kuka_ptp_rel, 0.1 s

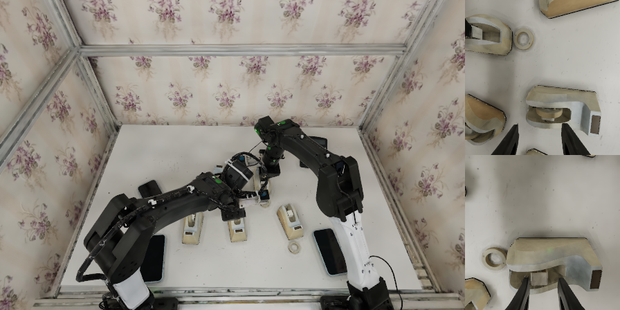R joints 25 138 123 -71 -8 -65, 426 -69 70, 2 16 -99, 100 2 2, 29. L joints -45 97 68 -37 1 40, 279 27 99, 28 -28 -92, -96 -13 -25, 44. Camera -135 59 870, 64 -2 -77, -1 -100 1

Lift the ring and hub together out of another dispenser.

R: PTP_REL {A1 -0.08, A2 -0.62, A3 -0.18, A4 0.17, A5 -0.23, A6 0.18}
R: GRIP(33.1)
L: PTP_REL {A1 0.00, A2 0.05, A3 0.02, A4 -0.04, A5 0.00, A6 0.01}
L: GRIP(43.5)
